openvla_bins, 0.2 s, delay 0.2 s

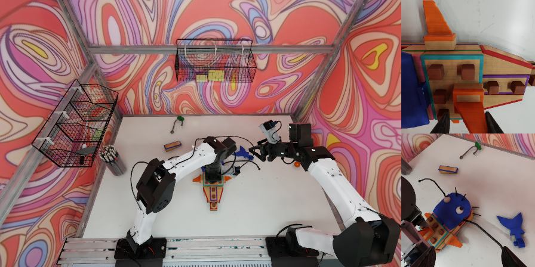R 231 56 784, -67 -4 74, 70 -36 61, 68. L 51 204 851, 0 63 78, 1 78 -63, 37. Camera 891, 0 -63 -78

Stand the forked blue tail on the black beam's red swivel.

135 129 159 101 152 94 148 127 131 132 125 125 128 100
